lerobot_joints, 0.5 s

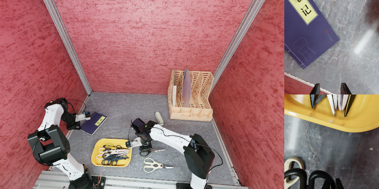R joints 53 106 79 -56 -6 -55, 206 -1 73, -1 15 -99, 95 31 4, 7. L joints 30 99 84 -75 10 89, 285 435 129, 7 -15 -99, -86 -51 1, 29. Camera -86 -17 862, 69 5 -72, 7 -100 0
{"right_j1.pos": 53.0, "right_j2.pos": 106.2, "right_j3.pos": 79.2, "right_j4.pos": -56.4, "right_j5.pos": -6.1, "right_j6.pos": -54.6, "right_grip.pos": 7, "left_j1.pos": 29.6, "left_j2.pos": 99.1, "left_j3.pos": 84.1, "left_j4.pos": -75.4, "left_j5.pos": 9.8, "left_j6.pos": 89.3, "left_grip.pos": 31}

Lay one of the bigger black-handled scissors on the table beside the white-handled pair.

{"right_j1.pos": 46.8, "right_j2.pos": 106.8, "right_j3.pos": 67.1, "right_j4.pos": -45.5, "right_j5.pos": -3.8, "right_j6.pos": -53.3, "right_grip.pos": 0, "left_j1.pos": 29.6, "left_j2.pos": 99.1, "left_j3.pos": 84.1, "left_j4.pos": -75.4, "left_j5.pos": 9.8, "left_j6.pos": 89.3, "left_grip.pos": 32}
